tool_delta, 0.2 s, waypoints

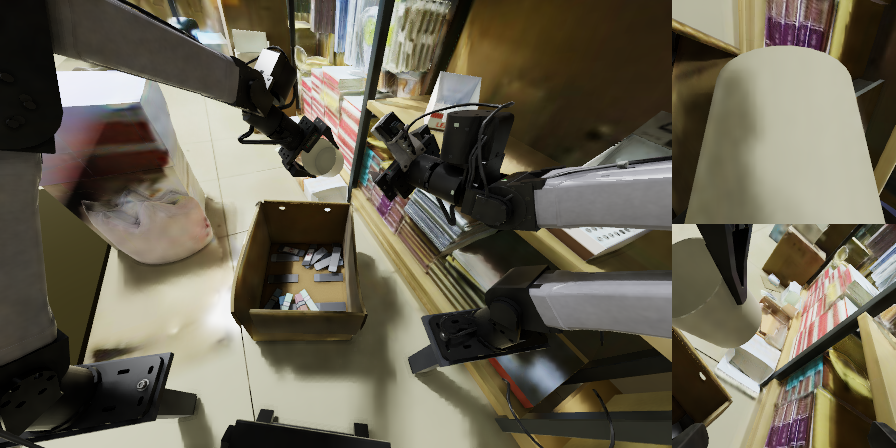R 131 249 413, -40 31 86, 63 -59 50, 91. L -8 302 471, 69 68 25, 58 -72 36, 85. Camera 277, 6 75 66, 100 -8 0

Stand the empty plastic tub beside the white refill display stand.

R510462494517506481501 L485521487495471482459
